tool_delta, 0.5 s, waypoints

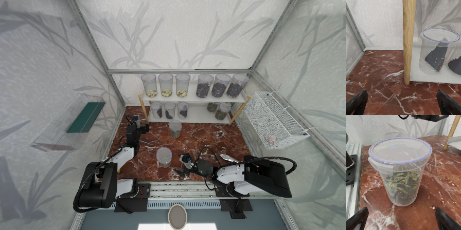R 29 712 192, -88 29 36, 38 2 92, 92. L -241 632 454, -4 26 97, 100 0 4, 93. Camera 802, 0 77 64, 100 0 0

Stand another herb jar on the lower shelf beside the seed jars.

R518496591501502497501 L500500500500500500501
